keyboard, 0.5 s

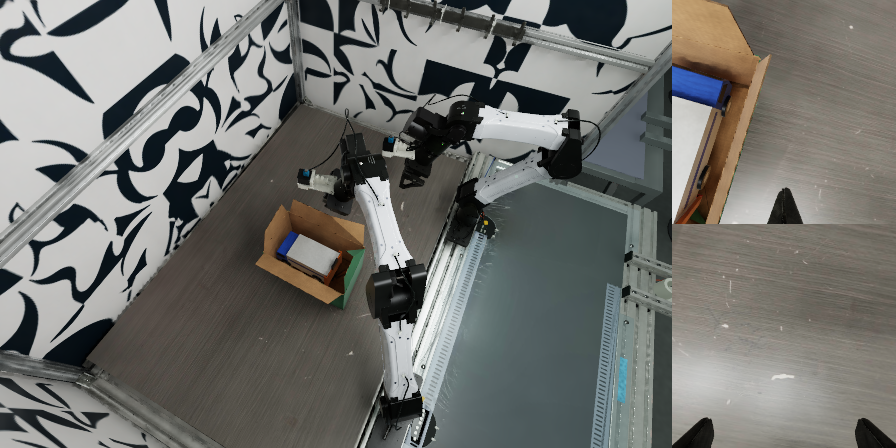R 208 784 624, -33 94 10, 28 0 96, 84. L -21 740 499, -45 86 25, 21 -17 96, 0. Camera 944, 0 87 50, 100 0 0

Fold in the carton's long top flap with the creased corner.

R> x1 L> f10 k1
